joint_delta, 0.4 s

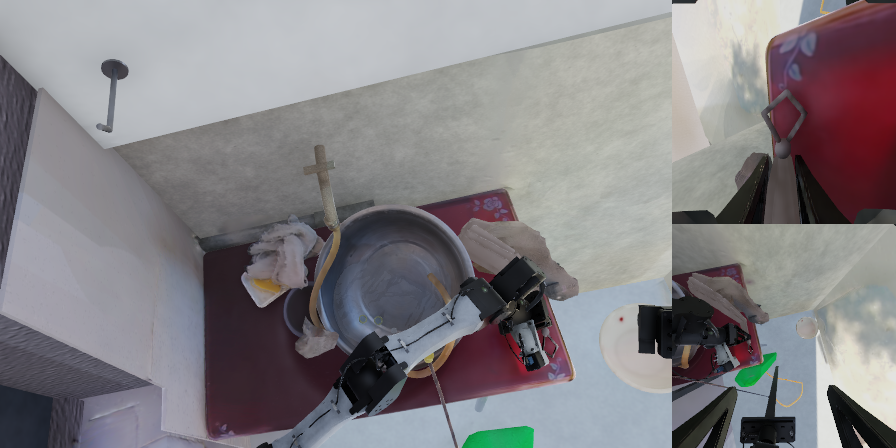R joints -12 76 99 -83 -5 -12, 277 -354 321, 49 -1 -87, 2 -100 3, 92. L joints -50 155 137 -43 22 113, 352 -212 27, 1 -60 -80, -19 79 -59, 29. Camera 7 -25 1154, 44 22 -87, 11 -98 -19

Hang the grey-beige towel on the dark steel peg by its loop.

L494523533493499489499
